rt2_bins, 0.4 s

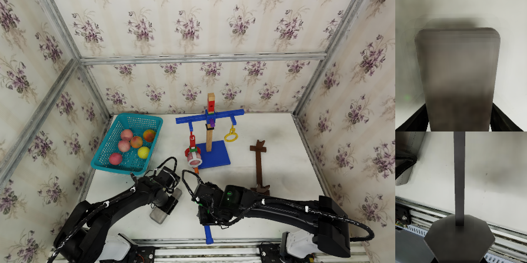R 104 3 112, 0 30 -95, 9 -95 -30, 20. L 200 174 26, 12 -8 -99, -54 -84 0, 70. Camera -113 27 923, 63 0 -78, -2 -100 -1

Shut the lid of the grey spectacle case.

0 128 128 128 128 128 128 232 130 136 134 128 129 128 103
